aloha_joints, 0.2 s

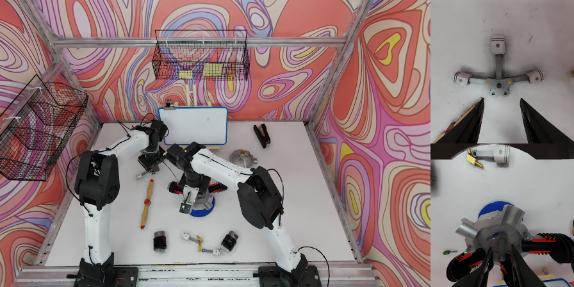R joints 49 124 109 -75 0 -115, 276 16 98, 0 0 -100, 28 96 0, 27. L joints -16 125 100 -59 -10 -62, 436 211 55, 15 15 -98, 72 -69 0, 54. Camera -124 -58 881, 64 0 -77, -1 -100 0
[-0.285, 2.189, 1.749, -1.031, -0.181, -1.084, 0.62, 0.852, 2.173, 1.900, -1.301, 0.004, -1.999, 0.31]

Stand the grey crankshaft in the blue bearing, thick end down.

[-0.285, 2.189, 1.749, -1.031, -0.181, -1.084, 0.62, 0.848, 2.167, 1.899, -1.303, 0.004, -1.999, 0.32]
